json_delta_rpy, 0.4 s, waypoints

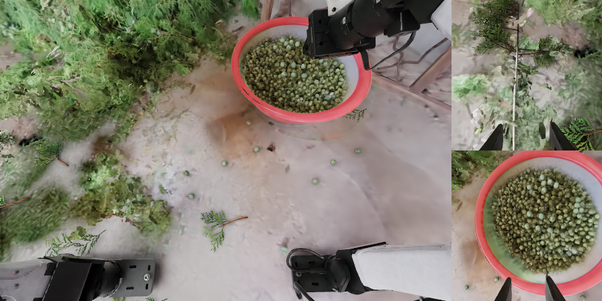R 400 -186 264, 55 9 -83, 16 -99 0, 29. L 179 688 141, 64 5 -77, 10 -100 1, 43. Camera 50 -6 567, 41 -1 -91, -2 -100 0

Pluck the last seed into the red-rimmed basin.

{"done": true}
